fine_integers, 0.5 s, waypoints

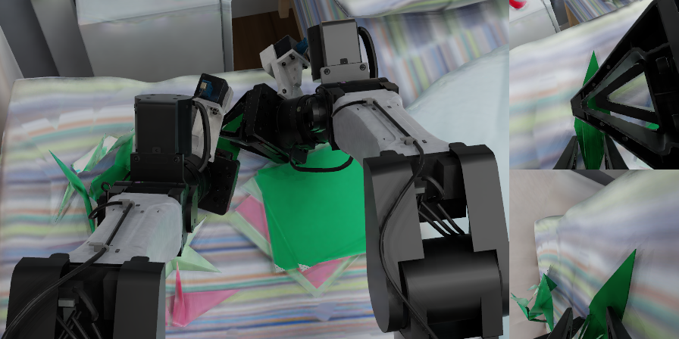R 544 -63 25, 39 69 -61, -12 -61 -78, 33. L 512 -36 20, 57 -38 -73, -55 -84 1, 26. Camera 63 13 810, 47 -11 -87, -22 -98 0
54426,-6348,2548,-22229,3573,-3889,3342,51233,-3561,2042,26251,-7723,10270,2642

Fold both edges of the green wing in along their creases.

54000,-6471,1867,-22412,3792,-3638,3348,51555,-3924,2526,26177,-7780,10528,2483
